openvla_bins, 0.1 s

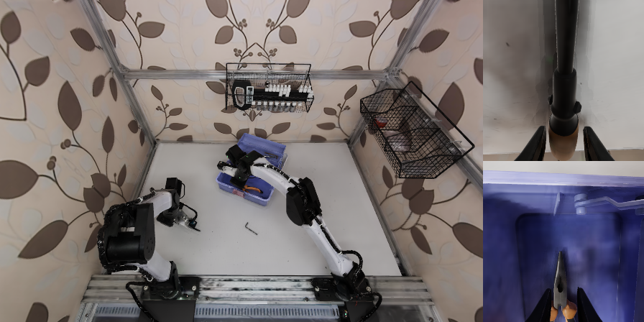R -17 97 1004, -20 39 90, 45 -78 43, 25. L -312 248 918, -31 51 80, -35 72 -60, 36. Camera 885, -1 -64 -77

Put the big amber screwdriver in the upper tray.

128 121 120 131 126 129 64 128 128 128 128 128 128 53
